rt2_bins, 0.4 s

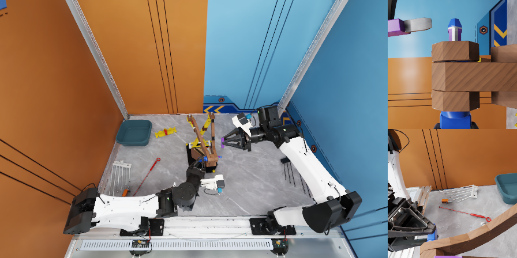R 244 -67 357, -4 97 -24, 99 1 -14, 19. L 198 26 282, 94 -34 -2, -1 3 -100, 22. Camera -129 51 876, 64 1 -76, 0 -100 -1

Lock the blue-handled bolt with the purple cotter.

0 123 130 121 133 121 133 255 128 128 128 128 128 128 255
